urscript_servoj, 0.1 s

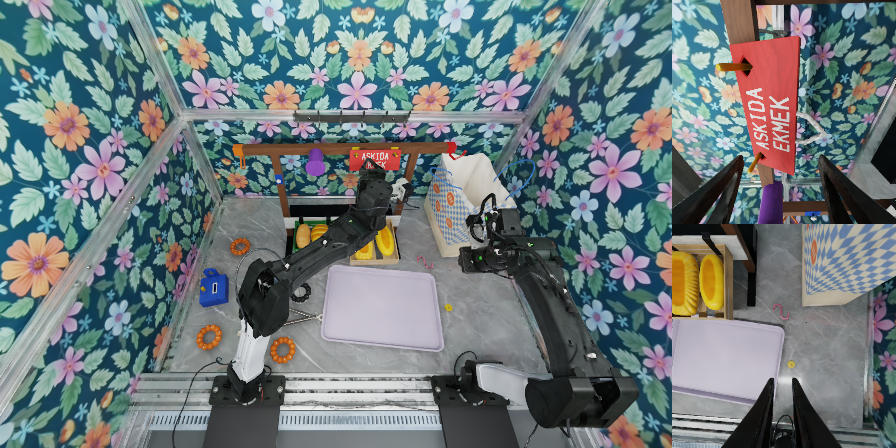R joints 0 69 75 -68 -4 -2, 277 -294 237, 45 6 -89, 6 -100 -3, 21. L joints -47 113 106 7 -48 89, 479 -21 382, 100 2 -1, -1 3 -100, 74. Camera -127 72 901, 63 -1 -78, 0 -100 1
servoj([0.0017, 1.2014, 1.3050, -1.1883, -0.0657, -0.0265]) # right
rq_move(197) # right
servoj([-0.8153, 1.9786, 1.8556, 0.1232, -0.8344, 1.5580]) # left
rq_move(52) # left

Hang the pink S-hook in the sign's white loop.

servoj([0.0936, 1.3733, 1.4248, -1.2039, -0.0061, 0.0957]) # right
rq_move(199) # right
servoj([-0.8615, 1.8814, 1.7448, 0.1697, -0.9069, 1.5505]) # left
